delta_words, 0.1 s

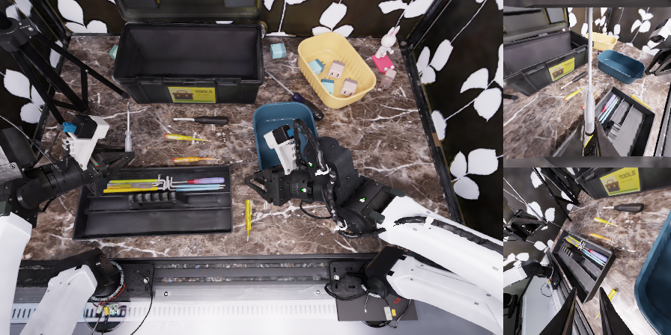R 23 557 198, -81 51 28, 58 64 51, 31. L -243 521 238, 64 48 60, 71 -9 -69, 12. Camera 700, 3 93 38, 100 -3 0

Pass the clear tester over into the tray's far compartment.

R right 4 down 23 near 6 tipnear 4 cw 7 tipright 9 open 1 L left 35 down 24 near 12 tipnear 1 cw 2 tipleft 13 close 12
